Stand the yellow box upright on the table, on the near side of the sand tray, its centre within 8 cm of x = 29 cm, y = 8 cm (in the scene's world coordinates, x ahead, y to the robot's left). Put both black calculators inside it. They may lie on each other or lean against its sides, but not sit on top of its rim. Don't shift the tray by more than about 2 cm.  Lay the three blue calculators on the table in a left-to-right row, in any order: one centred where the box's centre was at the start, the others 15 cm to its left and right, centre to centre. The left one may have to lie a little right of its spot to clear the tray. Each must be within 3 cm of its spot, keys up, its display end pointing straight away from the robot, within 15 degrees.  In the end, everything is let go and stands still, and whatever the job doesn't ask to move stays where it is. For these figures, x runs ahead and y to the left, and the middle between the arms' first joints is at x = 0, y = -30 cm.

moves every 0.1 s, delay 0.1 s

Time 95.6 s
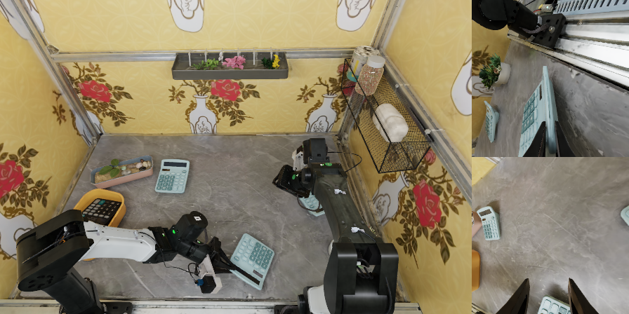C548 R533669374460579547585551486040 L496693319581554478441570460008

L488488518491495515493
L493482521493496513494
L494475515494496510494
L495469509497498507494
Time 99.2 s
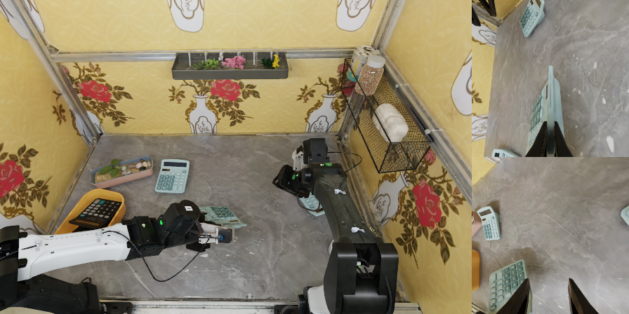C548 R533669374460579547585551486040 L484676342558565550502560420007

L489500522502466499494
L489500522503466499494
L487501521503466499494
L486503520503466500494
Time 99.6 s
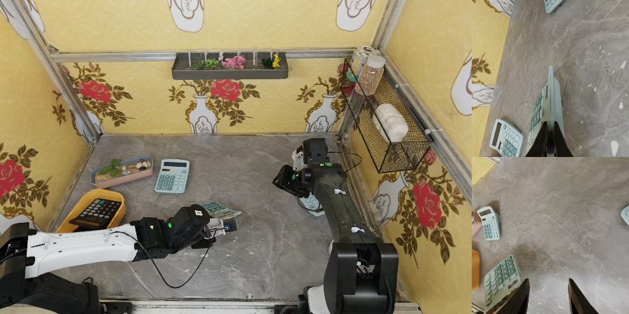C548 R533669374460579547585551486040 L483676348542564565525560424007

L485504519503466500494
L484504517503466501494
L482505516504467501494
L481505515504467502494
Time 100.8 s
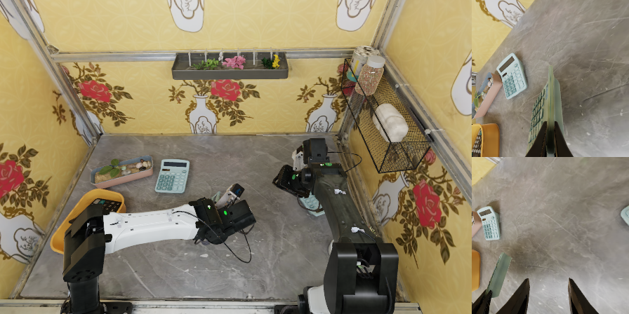C548 R533669374460579547585551486040 L480679360481566573578556470007

L469512509504468511494
L471517504504477511494
L474520499504486512494
L475520496503493513494
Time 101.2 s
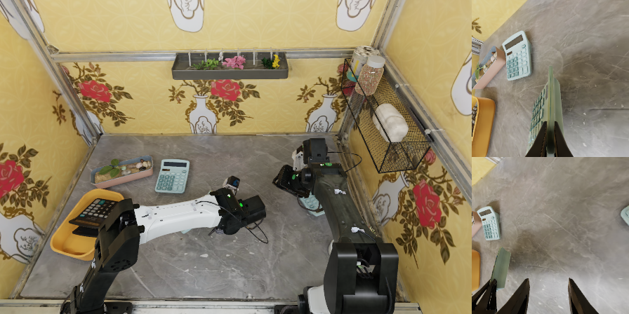C548 R533669374460579547585551486040 L477684363464566566583555491007

L480522497503497513494
L487526497503499513494
L494532496502499512494
L501537496501499510514
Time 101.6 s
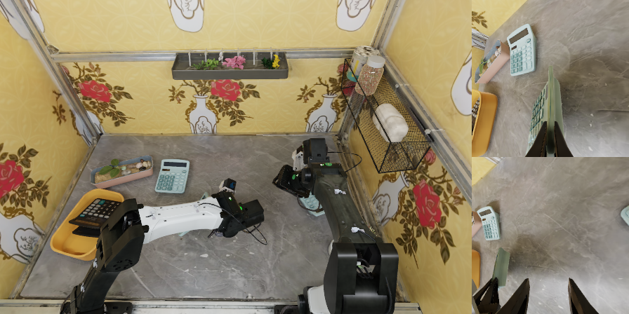C548 R533669374460579547585551486040 L474686364460562567581558494007

L504542496500499508507
L506543495499499505507
L505536497500499505500
L504531499501500505505
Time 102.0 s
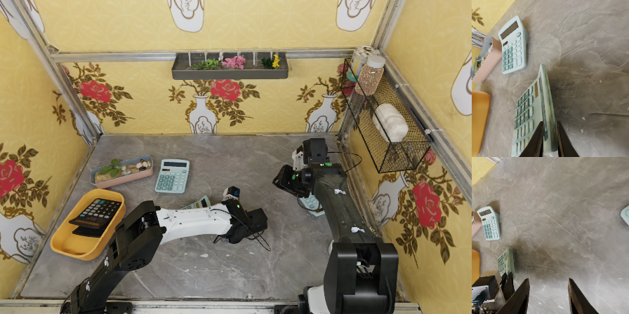C548 R533669374460579547585551486040 L477697363458562566580560494016

L503532500502500505500
L499527498501500506507
L497521497501500507505
L495514497501500507510
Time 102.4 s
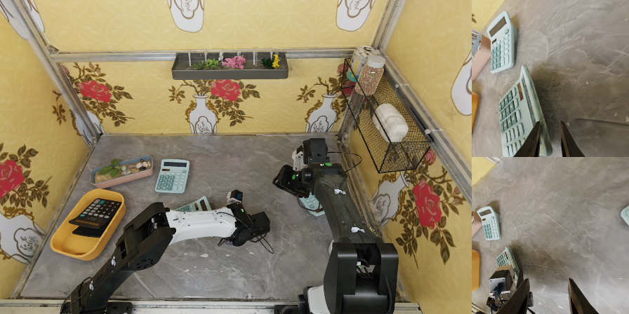C548 R533669374460579547585551486040 L479703364459563566581559495024

L494512497501500507507
L493512496501500507514
L493512496500500508510
L495509492500500508505
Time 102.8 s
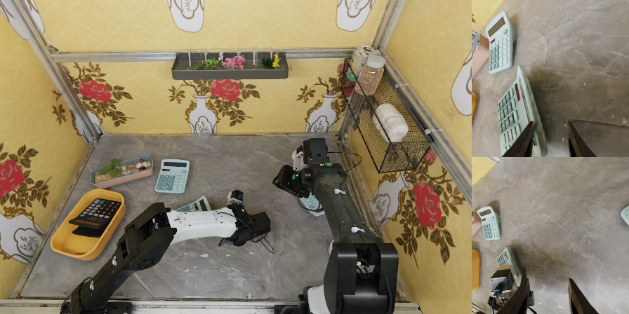C548 R533669374460579547585551486040 L480703364459563566581558495041

L497505488500500508500
L500498482500501508500
L502490478500501508500
L503483477500500508500
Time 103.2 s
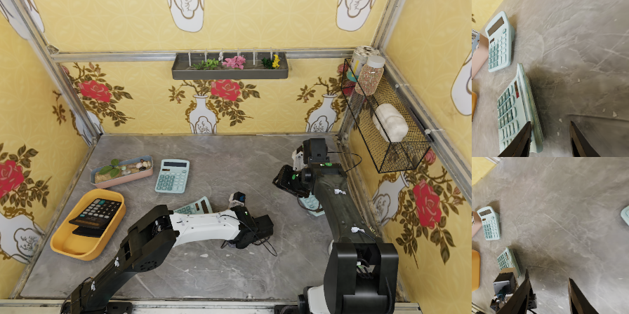C548 R533669374460579547585551486040 L483701361460562567581558495041

L500478477499499508500
L493486483499499509500
L487495489498499510500
L484503493498499511500
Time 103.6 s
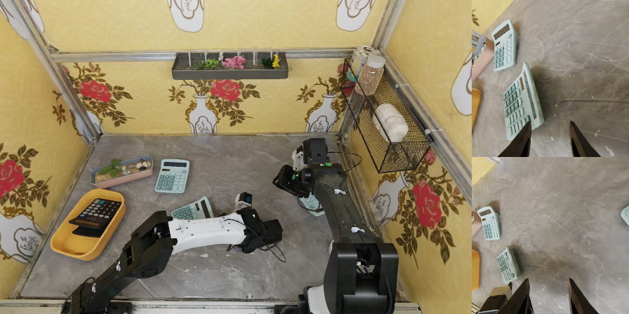C548 R533669374460579547585551486040 L487695357461562568582557495041

L486504495498499510500
L488504495499500509500
L490505496499500508500
L491504497499500507500
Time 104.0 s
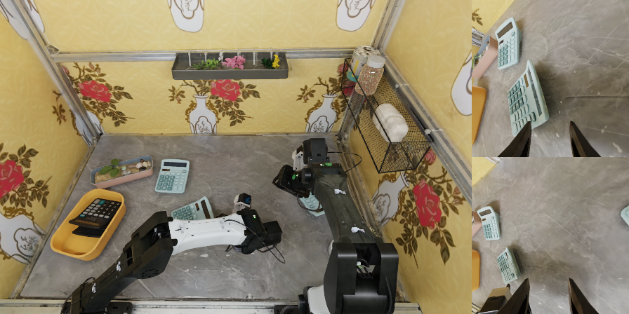C548 R533669374460579547585551486040 L485695356458561567580560495041

L493504498500500506500
L495502499500500504500
L497500500
hold
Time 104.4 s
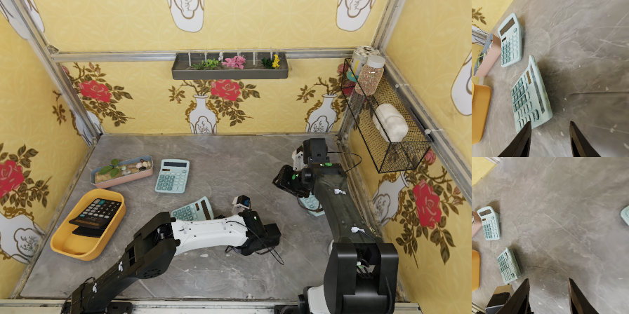C548 R533669374460579547585551486040 L483696356455560566577563495041

hold
hold
hold
hold
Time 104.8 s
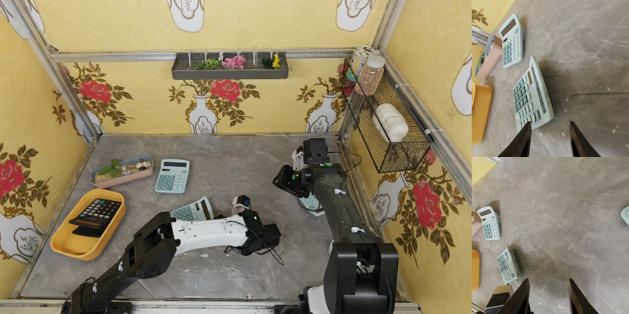C548 R533669374460579547585551486040 L483696356455559566577564495041

hold
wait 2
L493487502502497495500
L485474504503493491500
L487472504503493490500
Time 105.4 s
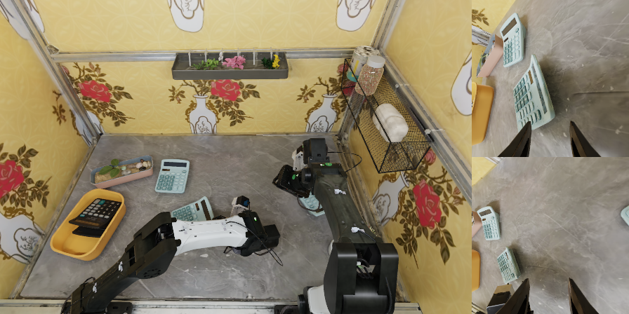C548 R533669374460579547585551486040 L480697355453559566575566496041

L483463508505491485500
L474462510505489483500
L470468510505489484500
L470470512505488481500
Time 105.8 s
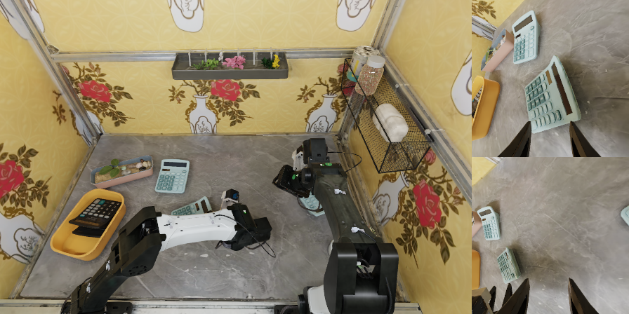C548 R533669374460579547585551486040 L472687357453560565581559505041

L471474512506487480500
L473478510505488480500
R490504496502503500500 L472479511505488480500
R481508492504505501500 L470480511505488479500
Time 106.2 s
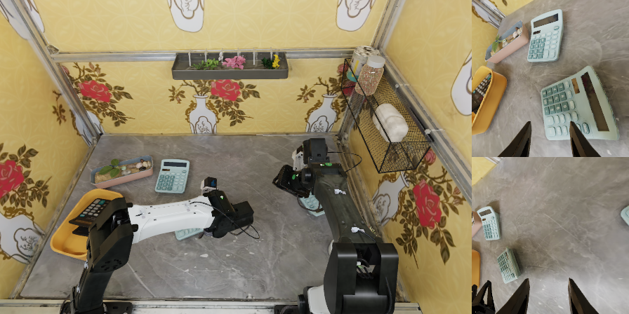C548 R533669374460578548584552485040 L461681361453562562586548518041

R477509490504506501500 L473482511505489480500
R473508491507509501500 L472482511506489480500
R471508495509513502500 L472483512506489479500
R470509494510514502500 L473485511506490480500
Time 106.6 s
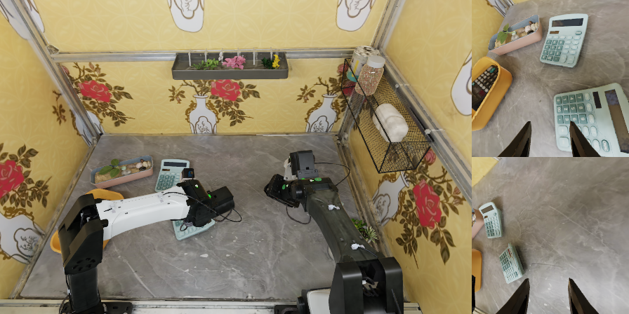C548 R522674367460576551583553485040 L449676363454566559589535530041

R470508496511517503500 L472485513506490480500
R471506499512519503500 L472485513506490480500
R473505500512519503500 L474487513506491481500
R474504500513521504500 L473487513506491480500
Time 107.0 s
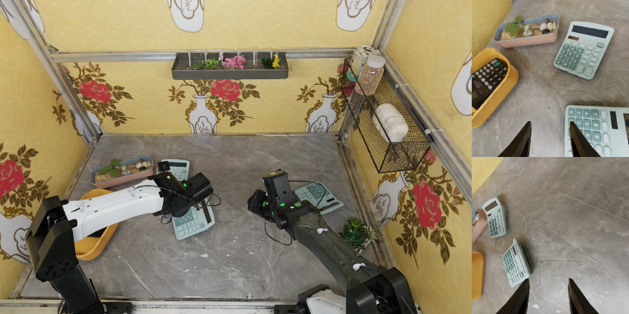C548 R509679361463572559581556482040 L436673367455569557588521544041

R474503500514522504500 L473487514507492480500
R475503500514522505500 L474487514506493481500
R475504500514522505500 L474487515507493481500
R475507500514523505500 L475488515507493481500
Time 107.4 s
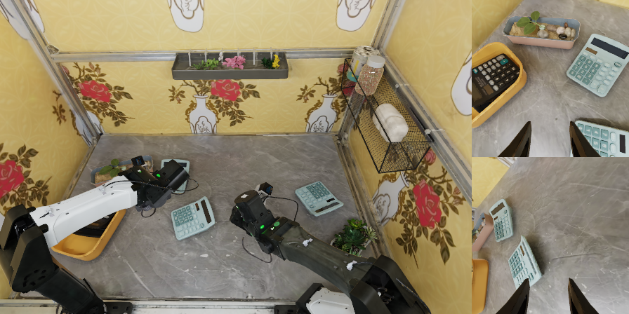C548 R497683357469565569577560478040 L424670370458573554583507555041

R476508499513523505500 L476489515507494482500
R476508498514523505506 L476489516508494482500
R478506499515523505506 L478490516509494483500
R478503499515522506500 L480490516509495483500
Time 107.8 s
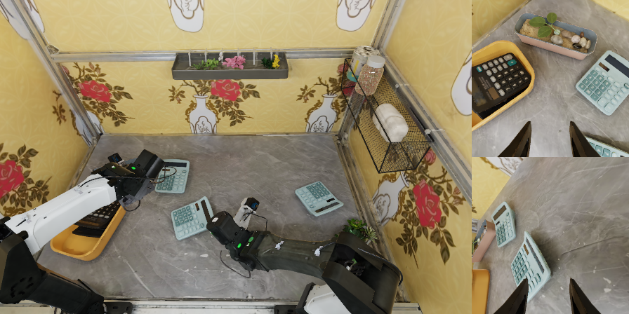C548 R487690353478560577573562472046 L412670372460576551576495565041

R484495504513518506500 L489490514508498486500
R487492506513517507500 L493490514508499487500
R490494505511515505500 L496491513508500488500
R489499502510512503500 L495492513508499489500
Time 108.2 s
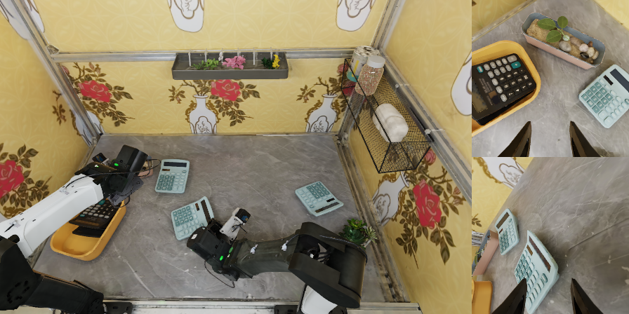C548 R481692352486552584566568469046 L406670374464578551570487570041

R491500501509510502500 L496491512508500490500
R494499502508509501500 L499490512508501491500
R494498502508509501500 L499489512508501492500
R494498502507508500500 L500489512508501492500
